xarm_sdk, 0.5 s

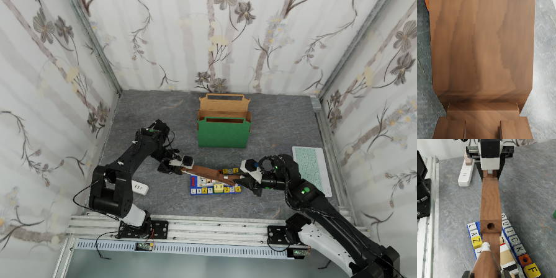R 164 -63 205, 20 90 -40, 97 -24 -6, 24. L 225 166 103, -18 -52 -84, -96 27 4, 23. Camera -122 33 974, 50 2 -86, 4 -100 0
right.set_servo_cartesian([163.9, -63.5, 205.2, -171.4, -66.2, 68.1])
right.set_gripper_position(212)
left.set_servo_cartesian([224.7, 165.7, 102.7, 177.6, -33.3, -104.5])
left.set_gripper_position(202)

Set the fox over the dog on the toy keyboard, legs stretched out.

right.set_servo_cartesian([166.7, -64.9, 216.0, -174.3, -66.8, 70.4])
right.set_gripper_position(0)
left.set_servo_cartesian([225.8, 167.9, 100.8, 177.6, -32.9, -104.8])
left.set_gripper_position(0)
